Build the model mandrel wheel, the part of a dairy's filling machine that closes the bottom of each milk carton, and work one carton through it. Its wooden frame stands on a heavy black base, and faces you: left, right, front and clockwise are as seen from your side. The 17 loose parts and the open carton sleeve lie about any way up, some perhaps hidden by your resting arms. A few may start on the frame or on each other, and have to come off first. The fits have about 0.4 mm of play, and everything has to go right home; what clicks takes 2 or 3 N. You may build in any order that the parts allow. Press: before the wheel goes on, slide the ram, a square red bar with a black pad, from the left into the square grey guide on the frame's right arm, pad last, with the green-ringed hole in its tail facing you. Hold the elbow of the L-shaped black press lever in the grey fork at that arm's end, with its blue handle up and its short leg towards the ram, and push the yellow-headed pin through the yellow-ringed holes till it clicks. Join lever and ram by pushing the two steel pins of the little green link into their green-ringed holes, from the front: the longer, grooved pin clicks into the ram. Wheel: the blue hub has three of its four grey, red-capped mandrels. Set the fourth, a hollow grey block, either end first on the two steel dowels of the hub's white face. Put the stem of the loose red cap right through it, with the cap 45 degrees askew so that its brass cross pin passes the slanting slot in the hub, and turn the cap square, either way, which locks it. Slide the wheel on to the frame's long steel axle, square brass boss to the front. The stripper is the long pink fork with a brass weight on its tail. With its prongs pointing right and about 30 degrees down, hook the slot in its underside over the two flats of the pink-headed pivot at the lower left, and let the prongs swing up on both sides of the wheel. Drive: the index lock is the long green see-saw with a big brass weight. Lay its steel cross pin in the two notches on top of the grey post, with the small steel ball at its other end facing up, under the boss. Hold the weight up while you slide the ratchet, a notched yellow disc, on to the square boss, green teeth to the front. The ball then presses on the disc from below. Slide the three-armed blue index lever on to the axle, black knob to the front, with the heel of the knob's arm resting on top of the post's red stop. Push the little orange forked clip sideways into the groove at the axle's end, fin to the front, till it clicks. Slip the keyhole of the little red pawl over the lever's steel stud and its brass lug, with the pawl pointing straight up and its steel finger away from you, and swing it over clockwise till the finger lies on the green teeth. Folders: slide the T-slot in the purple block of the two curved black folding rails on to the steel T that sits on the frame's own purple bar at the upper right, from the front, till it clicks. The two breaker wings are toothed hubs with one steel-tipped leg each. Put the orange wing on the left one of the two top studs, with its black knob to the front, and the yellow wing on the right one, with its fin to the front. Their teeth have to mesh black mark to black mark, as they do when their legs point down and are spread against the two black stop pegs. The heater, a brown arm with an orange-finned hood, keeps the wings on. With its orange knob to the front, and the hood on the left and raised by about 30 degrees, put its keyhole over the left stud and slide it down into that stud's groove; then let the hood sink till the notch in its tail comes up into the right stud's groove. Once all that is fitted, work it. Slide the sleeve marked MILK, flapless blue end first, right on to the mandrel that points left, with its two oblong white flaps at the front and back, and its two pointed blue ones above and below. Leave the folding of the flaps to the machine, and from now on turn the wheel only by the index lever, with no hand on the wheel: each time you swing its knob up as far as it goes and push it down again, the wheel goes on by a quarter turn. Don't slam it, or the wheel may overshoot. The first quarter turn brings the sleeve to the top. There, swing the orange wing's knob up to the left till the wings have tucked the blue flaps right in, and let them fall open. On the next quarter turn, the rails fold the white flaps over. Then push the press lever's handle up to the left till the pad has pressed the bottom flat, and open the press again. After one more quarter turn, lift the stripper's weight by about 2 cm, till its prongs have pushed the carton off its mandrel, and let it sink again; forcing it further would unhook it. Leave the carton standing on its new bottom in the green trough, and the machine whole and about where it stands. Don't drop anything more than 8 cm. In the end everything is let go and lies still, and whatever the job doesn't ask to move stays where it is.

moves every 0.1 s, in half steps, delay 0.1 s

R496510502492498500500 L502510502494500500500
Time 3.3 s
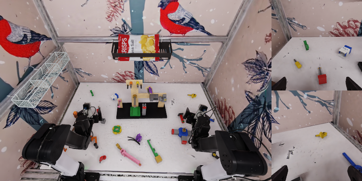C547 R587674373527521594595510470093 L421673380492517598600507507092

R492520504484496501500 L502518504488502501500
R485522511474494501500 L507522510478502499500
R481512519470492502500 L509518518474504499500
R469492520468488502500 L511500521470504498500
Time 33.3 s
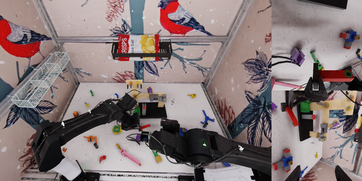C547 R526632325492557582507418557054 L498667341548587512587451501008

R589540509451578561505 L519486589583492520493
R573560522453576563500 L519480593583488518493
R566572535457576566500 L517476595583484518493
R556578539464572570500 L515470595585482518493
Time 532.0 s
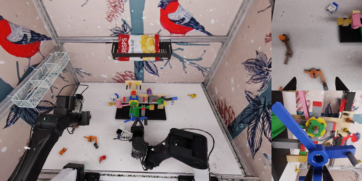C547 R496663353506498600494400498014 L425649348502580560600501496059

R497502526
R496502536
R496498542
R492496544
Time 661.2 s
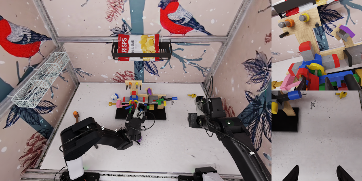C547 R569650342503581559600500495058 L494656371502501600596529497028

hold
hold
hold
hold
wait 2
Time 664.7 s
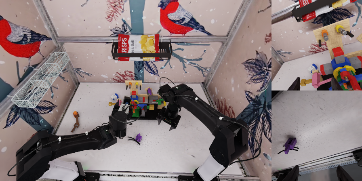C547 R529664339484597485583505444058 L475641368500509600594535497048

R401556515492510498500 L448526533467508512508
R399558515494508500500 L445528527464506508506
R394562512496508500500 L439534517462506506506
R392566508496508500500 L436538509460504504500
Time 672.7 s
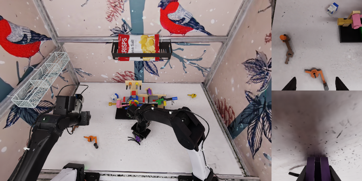C547 R496699337486596478581498442030 L424649348501580561600501496060

R483448435502506502490
R475444399504506506490
R479452375511502509490
R487468374513500511490
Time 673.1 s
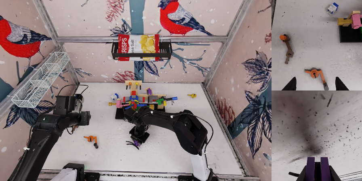C547 R494695326488597477582497443030 L424649348501580561600501496060

R488480431527498517490
R483486487539498522490
R475480549554498527490
R470472586562498531490
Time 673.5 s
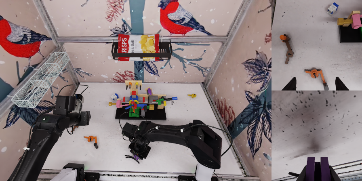C547 R493694311485598486585505447030 L424649348501580561600501496060

R467460602568498532490
R467452604570496532490
R472438610574498530490
R476428611578500530490
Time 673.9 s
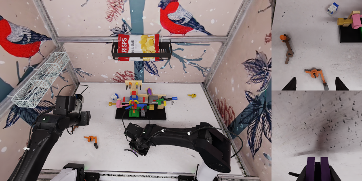C547 R491693322475596511584527453030 L424649348501580561600501496060

R482414611580504530490
R488404609582506530490
R493396602576510528490
R499394594571512526490
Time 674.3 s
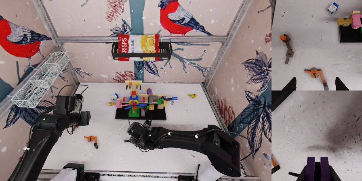C547 R490688334467585540580548465030 L424649348501580561600501496060

R504394582565514525490
R512396571561516523490
R517394565559518521490
R521392561557520521490
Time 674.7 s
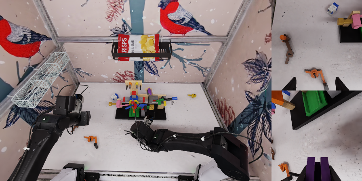C547 R491679343464570562576561475030 L424649348501580561600501496060

R527388557555522523490
R535386554555524523490
R545382550555526523490
R550380545555528523490
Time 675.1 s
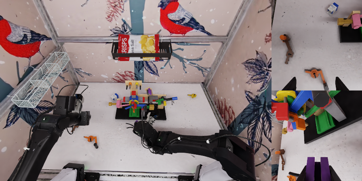C547 R495671350466554577571569483030 L424649348501580561600501496060

R560376539555532525490
R568372532558534527490
R568384534549532525490
R564398537543528524490
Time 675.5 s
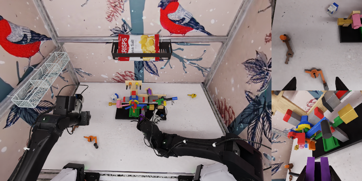C547 R502660354473534590565575491030 L424649348501580561600501496060

R550418537531522520490
R536438534523514515490
R521448521517508513490
R513456511515504511490
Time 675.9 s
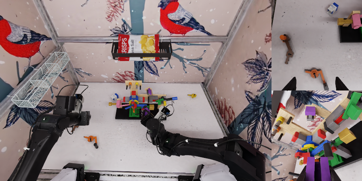C547 R508654360481523595561579493030 L424649348501580561600501496060

R506460504513502509490
R504462504513502509490
R506464502511502509490
R506464502511502509490
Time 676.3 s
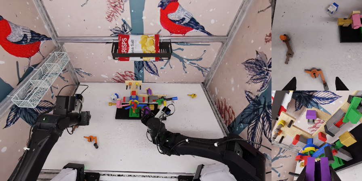C547 R509653361482522596561579493030 L424649348501580561600501496060

R506466502511502509490
R506466502511502509490
R506466502511502509490
R506466502511502509490
R506466502511502509490
R506468502511502509490
R506474502508502508490
R506482500506502504490
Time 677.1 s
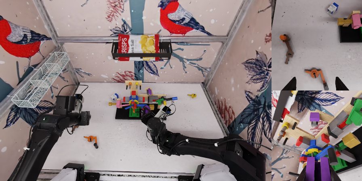C547 R508651361482519596558581495030 L424649348501580561600501496060

R506490500
R506492500
R506494500
R506496498
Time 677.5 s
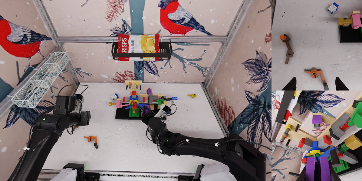C547 R508649361482517597558582496030 L424649348501580561600501496060

R506496498
R506496498
R506496498
R506496498
R504496500
R502498500
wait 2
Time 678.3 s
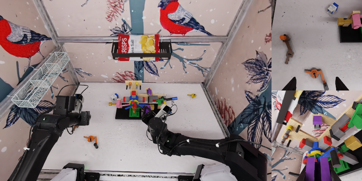C547 R509649361482516597557582497030 L424649348501580561600501496060

hold
R500500506500498502490
R499498512
R497498526
R492500536
R486500547500494500490
R481498551502492500490
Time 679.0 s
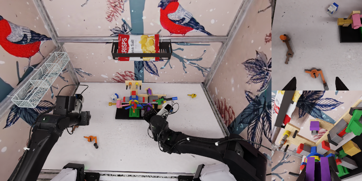C547 R512649365485516597557582495030 L424649348501580561600501496060

R479492549502492502490
R478488547502492502490
R478488545502492502490
R478488541502492502490
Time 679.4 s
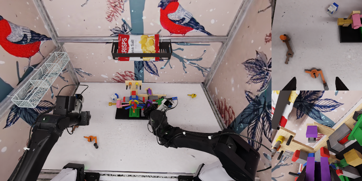C547 R512650372485517597558581495030 L424649348501580561600501496060

R480492531502492502490
R479494527502492502490
R479492525502492502490
R481492527502494502490
